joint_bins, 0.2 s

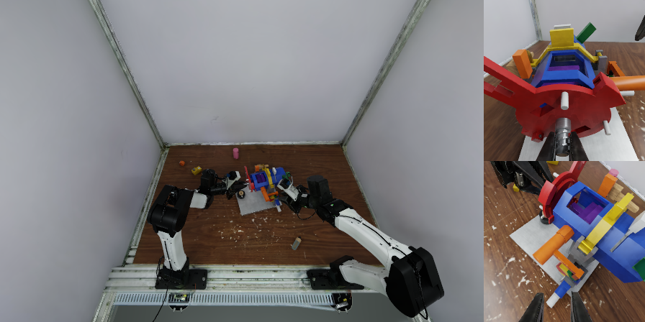R joints 22 67 41 -14 -22 -26, 288 -114 162, 50 62 -60, 82 -56 11, 26. L joints -15 110 46 43 55 22, 381 57 115, 30 -93 -21, -95 -28 -9, 15. Camera -130 49 910, 64 2 -77, 0 -100 -2

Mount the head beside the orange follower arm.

128 128 128 128 128 128 70 128 128 128 128 128 128 0
